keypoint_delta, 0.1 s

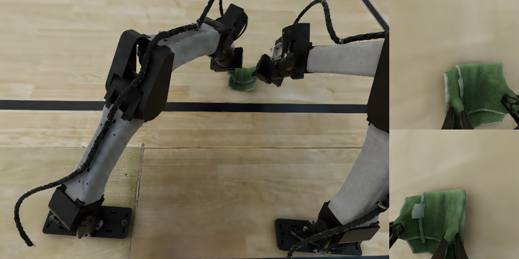R 239 519 514, -29 78 55, 88 44 -17, 9. L 151 509 532, 40 83 40, 91 -34 -22, 9. Camera 562, 4 88 48, 100 -4 0

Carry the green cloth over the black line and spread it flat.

R499501500507503497492496500 L501507500493505501509499497
